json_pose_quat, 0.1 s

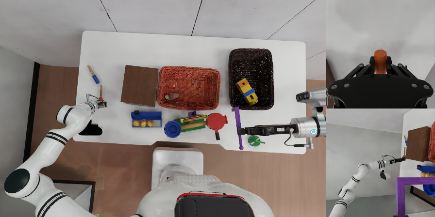R 262 -122 393, -12 95 -28, 6 -28 -96, 12. L 361 433 61, 25 7 -97, -3 100 7, 17. Camera 275 115 955, 8 1 -100, 5 -100 -1
{"right": {"position": [0.262, -0.122, 0.393], "rotation": [0.599, -0.798, -0.060, 0.030], "gripper": 0.012}, "left": {"position": [0.361, 0.433, 0.061], "rotation": [0.126, -0.010, 0.991, 0.034], "gripper": 0.017}}

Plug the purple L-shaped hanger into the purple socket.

{"right": {"position": [0.259, -0.088, 0.388], "rotation": [0.641, -0.763, -0.063, 0.046], "gripper": 0.000}, "left": {"position": [0.361, 0.434, 0.061], "gripper": 0.000}}
